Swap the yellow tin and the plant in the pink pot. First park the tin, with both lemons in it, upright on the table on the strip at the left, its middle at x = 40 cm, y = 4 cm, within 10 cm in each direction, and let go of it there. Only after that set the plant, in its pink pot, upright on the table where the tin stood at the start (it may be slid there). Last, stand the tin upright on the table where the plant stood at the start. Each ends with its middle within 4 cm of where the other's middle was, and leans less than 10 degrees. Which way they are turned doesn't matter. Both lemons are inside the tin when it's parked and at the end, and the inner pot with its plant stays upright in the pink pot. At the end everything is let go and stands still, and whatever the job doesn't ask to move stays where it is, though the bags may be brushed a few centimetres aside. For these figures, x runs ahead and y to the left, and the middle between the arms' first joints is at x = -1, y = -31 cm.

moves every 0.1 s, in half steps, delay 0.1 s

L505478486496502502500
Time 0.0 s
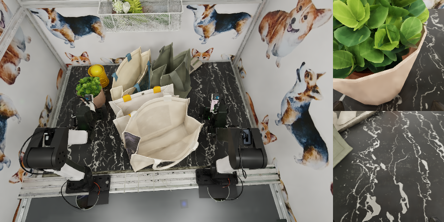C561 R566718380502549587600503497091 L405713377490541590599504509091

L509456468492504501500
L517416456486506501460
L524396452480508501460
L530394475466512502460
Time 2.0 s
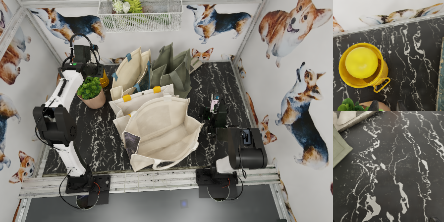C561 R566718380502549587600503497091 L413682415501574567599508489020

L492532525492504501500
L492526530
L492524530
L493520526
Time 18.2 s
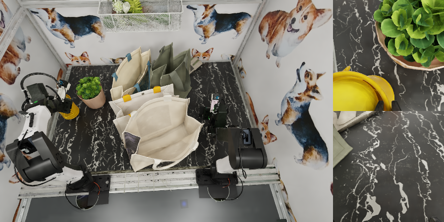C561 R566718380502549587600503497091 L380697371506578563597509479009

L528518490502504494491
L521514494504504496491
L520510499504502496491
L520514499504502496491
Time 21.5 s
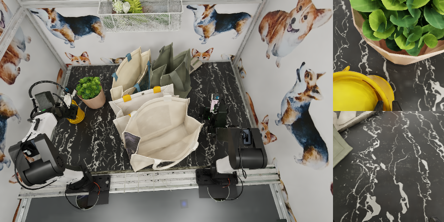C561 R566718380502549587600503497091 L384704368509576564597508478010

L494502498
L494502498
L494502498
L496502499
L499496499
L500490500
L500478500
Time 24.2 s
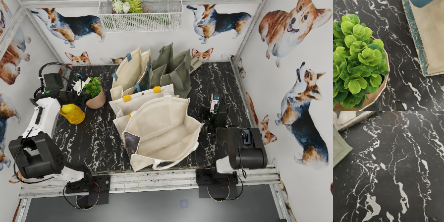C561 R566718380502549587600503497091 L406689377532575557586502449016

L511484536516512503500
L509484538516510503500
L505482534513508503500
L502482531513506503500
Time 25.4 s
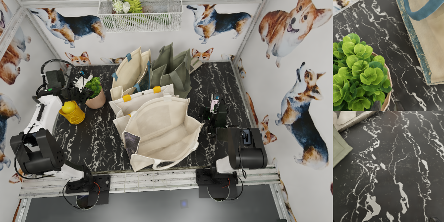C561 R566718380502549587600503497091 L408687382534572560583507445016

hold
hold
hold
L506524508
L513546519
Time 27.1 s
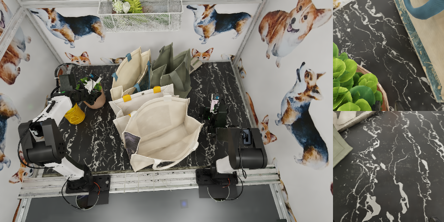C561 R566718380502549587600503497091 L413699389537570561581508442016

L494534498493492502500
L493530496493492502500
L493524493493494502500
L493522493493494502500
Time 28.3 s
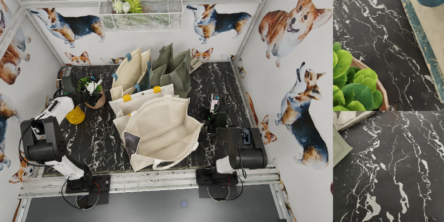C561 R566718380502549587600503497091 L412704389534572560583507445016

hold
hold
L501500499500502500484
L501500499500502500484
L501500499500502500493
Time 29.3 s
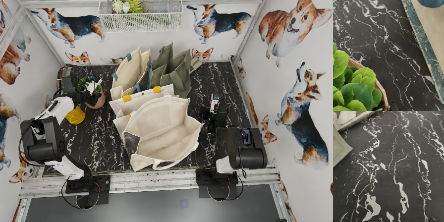C561 R566718380502549587600503497091 L412704389534573560583507445007

L501410535
L500414572508502499493
L501436592510504501493
L501464586507504501493
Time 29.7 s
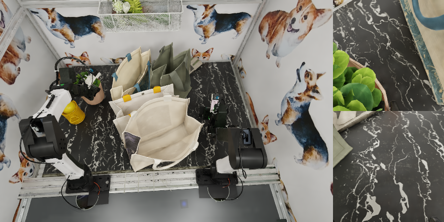C561 R566718380502549587600503497091 L412695394534574558583505444007

L502480585506504500493
L501476589507504501493
L500464594513504501493
L500460599514504502493
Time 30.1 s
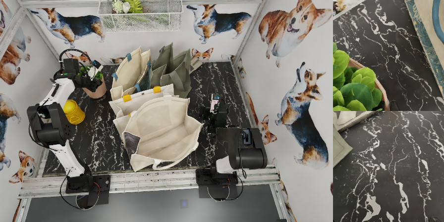C561 R566718380502549587600503497091 L412698406536575555582503443007

L501460592513504501493
L503462569513504501493
L502472552510504501493
L503478542510504501493
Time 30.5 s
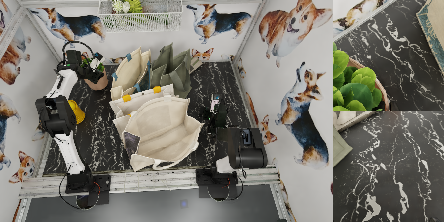C561 R566718380502549587600503497091 L412698419536575556581504442007

L501486544511504499493
L504492538513504501493
L505486528513504501493
L504480525516502500493
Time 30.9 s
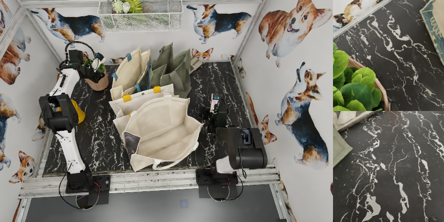C561 R566718380502549587600503497091 L411702421536576554581502442007

L503480524517502502493
L501486523517502502493
L503488518514502502493
L502492513511502499493
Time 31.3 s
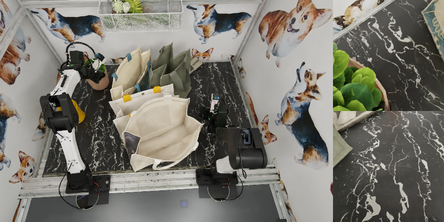C561 R566718380502549587600503497091 L412703423536575556581504442007

L503496508508502499493
L503500505508502499493
hold
hold
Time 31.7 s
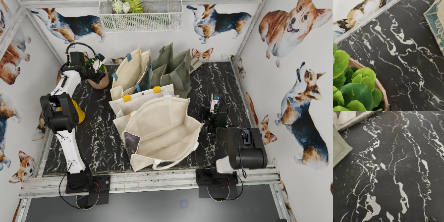C561 R566718380502549587600503497091 L411704424536573558581506442007

L503498503
hold
hold
hold
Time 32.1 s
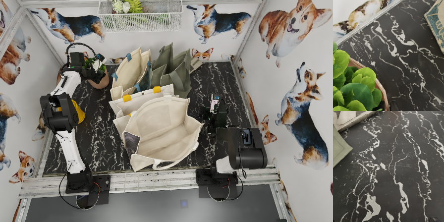C561 R566718380502549587600503497091 L411704424536572559581507442007

hold
hold
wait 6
L503500497499500499514
L503500497499500499513
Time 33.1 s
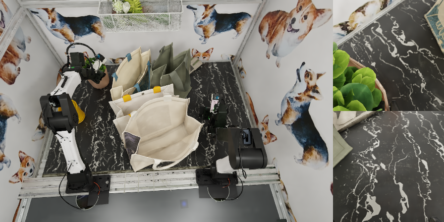C561 R566718380502549587600503497091 L411704424536572559581508442007

L501500499499500499511
L496500499
L496500499
L496500499
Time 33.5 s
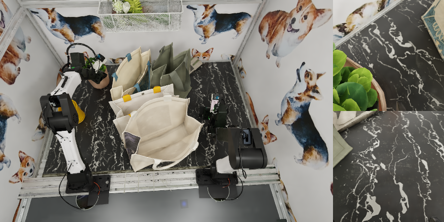C561 R566718380502549587600503497091 L412704424538571559580507440020

L496494499
L497488497
L499476499
L497464497
L497444500
L496426504
L488406495504498504500
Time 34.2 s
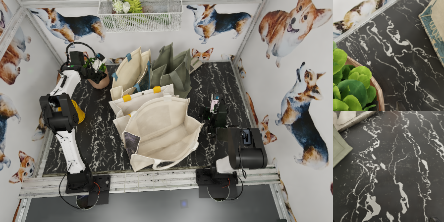C561 R566718380502549587600503497091 L413701423538573557580504440020

L483398480504498504500
L474420453507486501500
L468432434514474499500
L454444425520464499500
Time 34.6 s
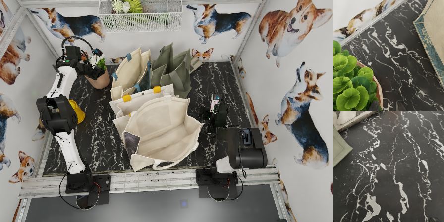C561 R566718380502549587600503497091 L413693421538573556580504440020

L442446438528458501500
L438448456533458502500
L436452457533458502500
L436452457531458501500
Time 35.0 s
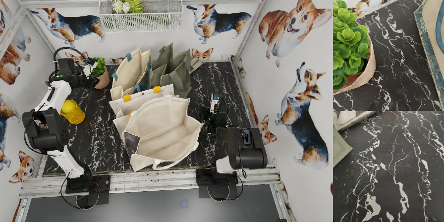C561 R566718380502549587600503497091 L409691403531571563588502453020

L438450456530458502500
L439448454530458502540
L437450450530458502540
L437454447528458501540
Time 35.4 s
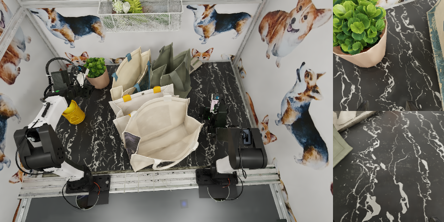C561 R566718380502549587600503497091 L403689390519566573596504471049

L436458446528456501532
L437458444528456501522
L438460443527458503506
L438460440527456503500
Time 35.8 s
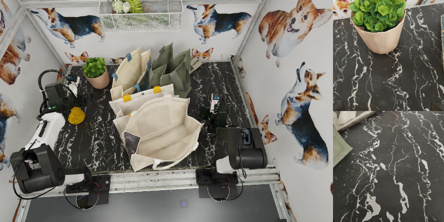C561 R566718380502549587600503497091 L397688378506560580599504489090

L437460439526456501500
L441464443524458500500
L441472446526452501500
L444482445527448500500
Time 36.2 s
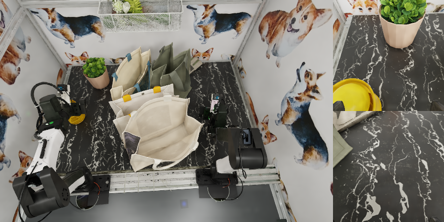C561 R566718380502549587600503497091 L391686366492553584600503507090

L447508448524454500500
L446522452520462502500
L448530459519470503500
L456510477517478505500
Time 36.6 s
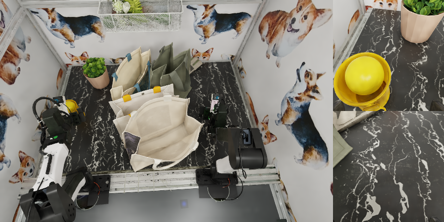C561 R566718380502549587600503497091 L387693356479550584597499524090

L467502492519482506500
L472496502520486507500
L473506503519486509500
L473506503516486509500
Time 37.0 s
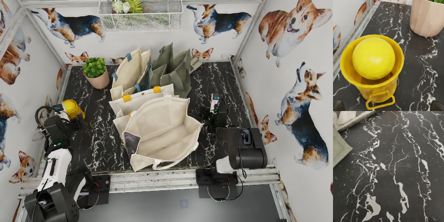C561 R566718380502549587600503497091 L385700352476549584596498529090

L473496506516486509500
L475480507516486509500
L476478509517488507500
L478482507515488508500
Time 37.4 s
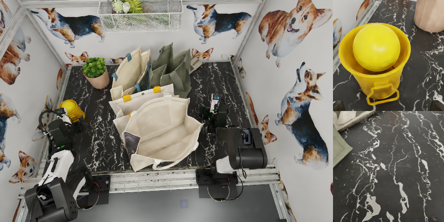C561 R566718380502549587600503497091 L384705351473547584595498532090

L478492504513488506500
L479494503512488508500
L478492504513488506500
L479484506513488506500
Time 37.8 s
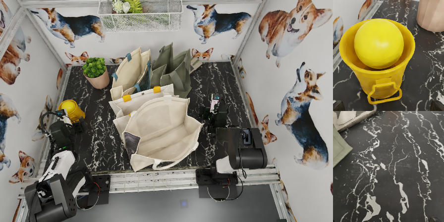C561 R566718380502549587600503497091 L383708351472547584594497533090

L479476508513490506500
L479472508512490508500
L481474507510490506500
L482478505510492506500
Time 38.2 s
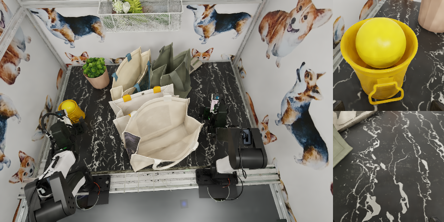C561 R566718380502549587600503497091 L383708351471546584594497534090

L482478505510492506500
L485480505509494505500
L490488502504494504500
L494494500
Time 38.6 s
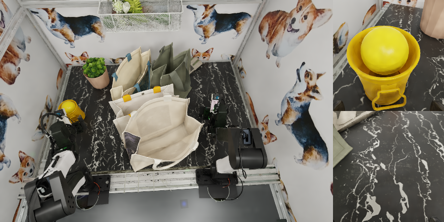C561 R566718380502549587600503497091 L382706352468542585593498536090

L497498500
hold
hold
hold
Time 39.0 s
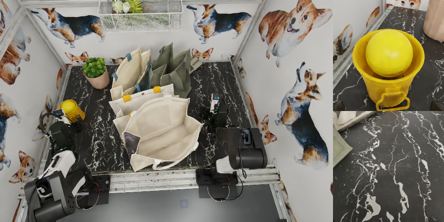C561 R566718380502549587600503497091 L380705352466541584592498538090

hold
L494512513
L486524528
L479530545
L477518557506502502500
L478490558516504506500
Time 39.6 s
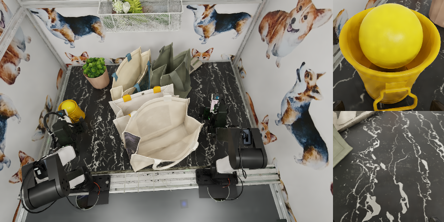C561 R566718380502549587600503497091 L379715354467549581592498538090

L478472561520504507500
L481472552517502507500
L483480546513502506500
L487484539512502505500
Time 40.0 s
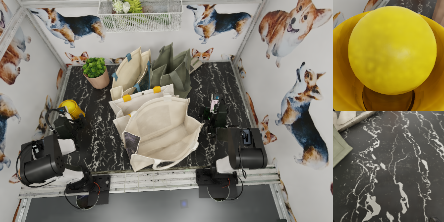C561 R566718380502549587600503497091 L376717361467546582592498538090

L490488529510502504500
L492488525507502504500
L492488525506502502500
L492490527506502502500
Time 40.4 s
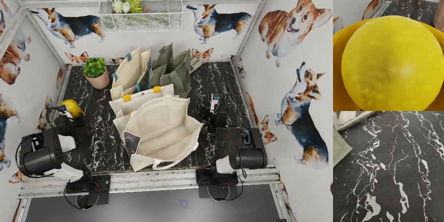C561 R566718380502549587600503497091 L375717364466544583592498538090

L493494523
L496496520
L495494517
L497490516
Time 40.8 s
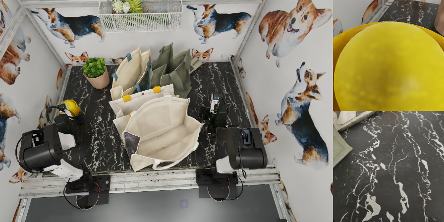C561 R566718380502549587600503497091 L374718366466543584592498538090

L497490513
L498492511
L499492510
L499494510
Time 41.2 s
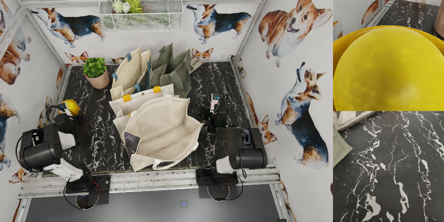C561 R566718380502549587600503497091 L374717367466542584592498538090

L501494508
L500498506
hold
hold
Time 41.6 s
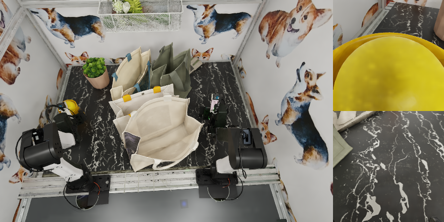C561 R566718380502549587600503497091 L373716368466541584592498538090

hold
hold
L500500500500502500460
L500500500500502500460
L501500501500502500460
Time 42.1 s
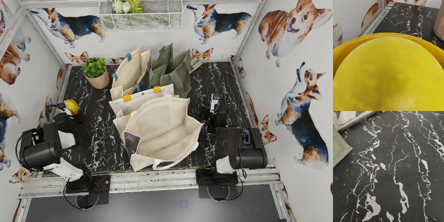C561 R566718380502549587600503497091 L373716368466541584592498538087

L503500500500502500460
L501500501500502500460
L501480501
L501458501
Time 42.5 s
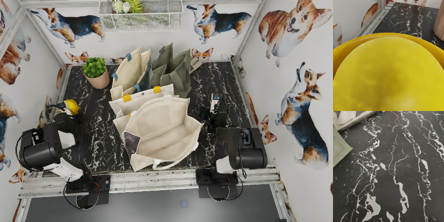C561 R566718380502549587600503497091 L374716368466541585593498538087

L509434511
L514410520
L530424542503506503490
L544456553500514500490
